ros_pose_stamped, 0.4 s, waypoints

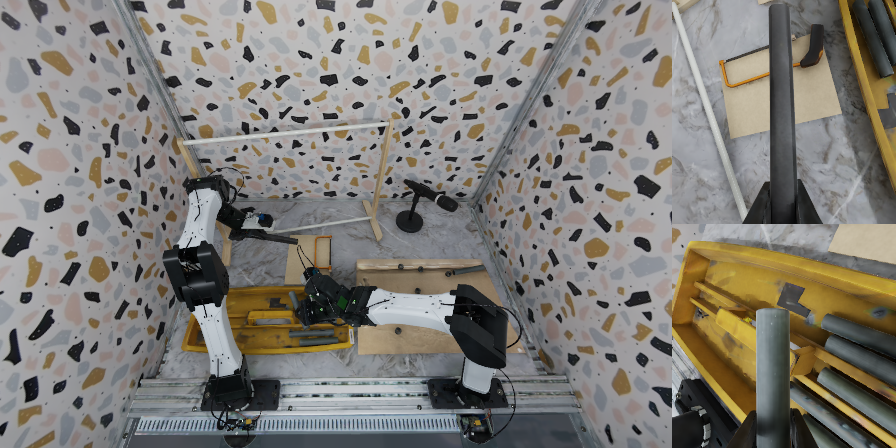R 190 151 114, 20 65 -73, 40 -74 -55, 19. L 410 283 191, 7 -57 -82, -96 19 -21, 14. Camera -125 66 894, 64 -2 -77, -1 -100 1
right_pose: {position: {x: 0.1904, y: 0.1512, z: 0.1136}, orientation: {x: -0.917, y: -0.160, z: -0.165, w: 0.326}}
right_gripper: {position: 0.0191}
left_pose: {position: {x: 0.4101, y: 0.2828, z: 0.1906}, orientation: {x: 0.582, y: -0.756, z: 0.257, w: 0.152}}
left_gripper: {position: 0.0144}

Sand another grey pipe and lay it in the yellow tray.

right_pose: {position: {x: 0.1727, y: 0.1758, z: 0.1072}, orientation: {x: -0.880, y: -0.356, z: -0.111, w: 0.294}}
right_gripper: {position: 0.0000}
left_pose: {position: {x: 0.4062, y: 0.2848, z: 0.1888}, orientation: {x: 0.590, y: -0.751, z: 0.252, w: 0.157}}
left_gripper: {position: 0.0000}
